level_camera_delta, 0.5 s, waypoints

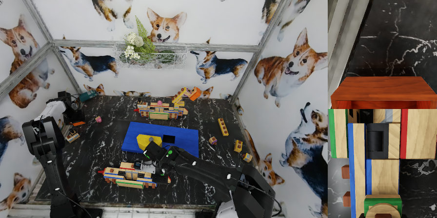R -21 718 214, -27 96 2, 9 1 100, 30. L -533 777 554, -9 97 24, 93 0 37, 64. Camera 803, 2 76 65, 100 -2 0

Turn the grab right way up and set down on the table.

R520525490495501490470 L500500500500500500459
